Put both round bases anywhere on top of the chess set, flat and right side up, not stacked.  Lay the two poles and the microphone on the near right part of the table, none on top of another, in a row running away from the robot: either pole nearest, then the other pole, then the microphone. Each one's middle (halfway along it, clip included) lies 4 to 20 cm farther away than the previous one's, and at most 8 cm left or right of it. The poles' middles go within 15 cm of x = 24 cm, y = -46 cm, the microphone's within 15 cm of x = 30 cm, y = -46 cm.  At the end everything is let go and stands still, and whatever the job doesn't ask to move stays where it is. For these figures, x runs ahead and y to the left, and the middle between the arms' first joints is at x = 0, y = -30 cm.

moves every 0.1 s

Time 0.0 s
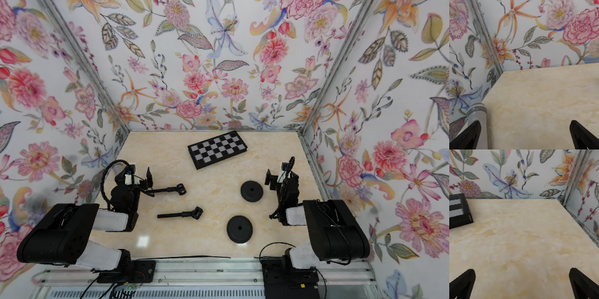C550 R567674366513528595599496487094 L400665365481508598596521517095

R488501496493501500468 L489502503494496498485
R475502492486501500468 L477505507488492496485
R464500489481502500483 L467504510484488493491
R464502486477505499500 L462504511482486491500
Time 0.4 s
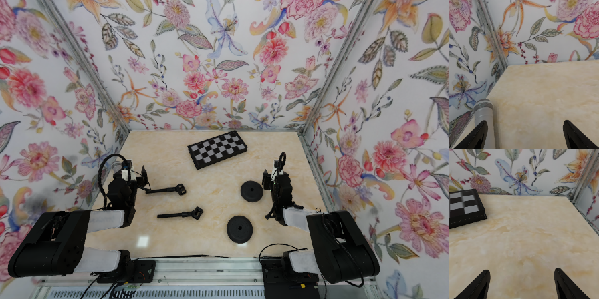C550 R556671366510536593599495492063 L394664368475517595596520521081

R469514481471508498500 L462514509479485489500
R472522476467509497500 L461521506476485488500
R475523472467510496500 L461522504476485487500
R475520471468510496500 L461520503477484486500
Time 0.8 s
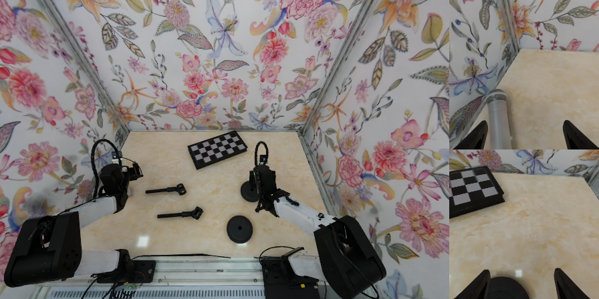C550 R541671363511557581599492492063 L382666372465537586594515532081

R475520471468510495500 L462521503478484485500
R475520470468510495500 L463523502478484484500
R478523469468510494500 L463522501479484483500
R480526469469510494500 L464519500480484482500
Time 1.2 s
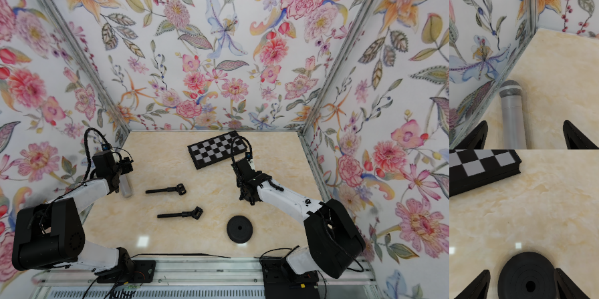C550 R528674360515577563599488491063 L370669376459557571589509544081

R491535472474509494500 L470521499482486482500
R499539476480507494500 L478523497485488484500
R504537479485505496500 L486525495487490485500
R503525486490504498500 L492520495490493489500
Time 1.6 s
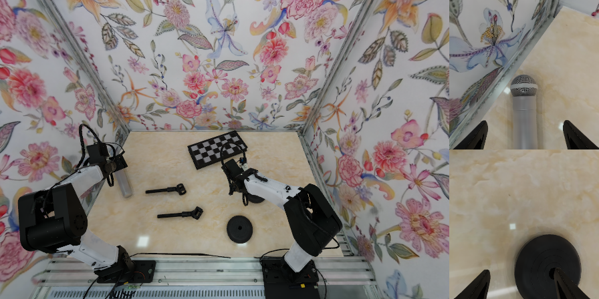C550 R526685355522586547598481488063 L362675376460571557584504554081

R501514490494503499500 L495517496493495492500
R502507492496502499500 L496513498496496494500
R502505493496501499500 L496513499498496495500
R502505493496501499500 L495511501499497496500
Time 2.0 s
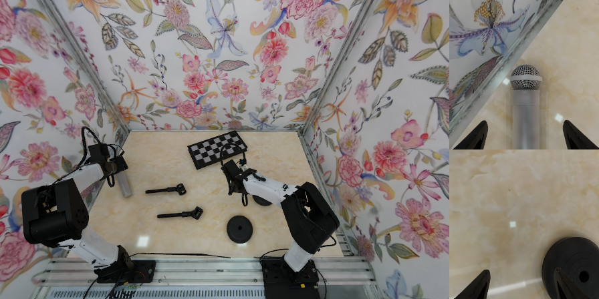C550 R526686355522587545598482488063 L362680375463577552583502556081

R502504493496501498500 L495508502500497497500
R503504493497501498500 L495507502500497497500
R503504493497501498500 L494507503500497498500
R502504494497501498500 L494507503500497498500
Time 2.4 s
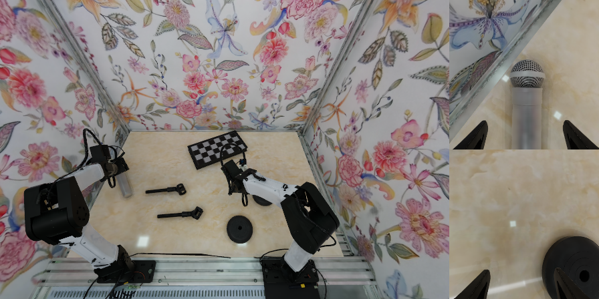C550 R526686354522587545598482488063 L362684375464579550582502557081

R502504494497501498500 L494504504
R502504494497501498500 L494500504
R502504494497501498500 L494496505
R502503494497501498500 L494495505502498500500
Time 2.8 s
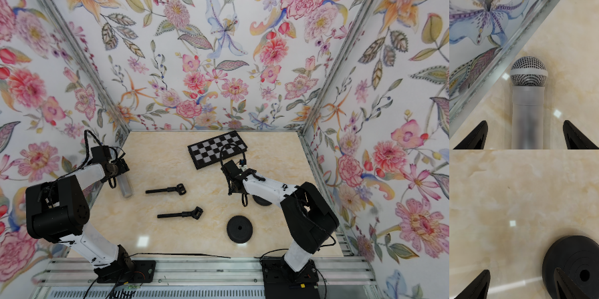C550 R526687354522587544597481487063 L361685374464579549582502558081

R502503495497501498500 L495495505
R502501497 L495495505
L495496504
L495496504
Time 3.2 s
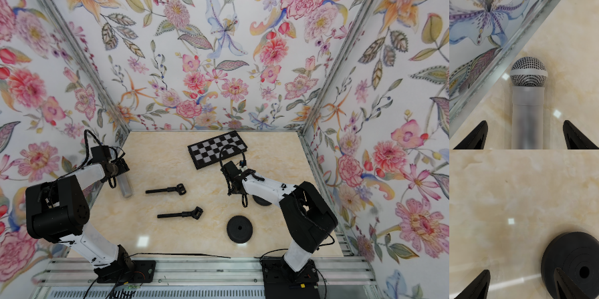C550 R526688353524588542597480487063 L361685375464579549582501558081

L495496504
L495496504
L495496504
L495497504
